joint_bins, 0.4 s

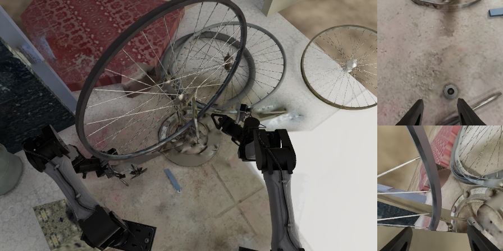R joints 13 175 92 62 -40 48, 523 0 227, 56 78 -28, 23 -47 -85, 72. L joints 55 179 94 -14 39 109, 270 433 74, 42 -48 -77, -77 -63 -3, 45. Camera 42 28 1194, 40 8 -91, 21 -98 0

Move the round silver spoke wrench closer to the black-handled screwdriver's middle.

128 128 128 128 128 128 201 128 129 130 125 128 128 128
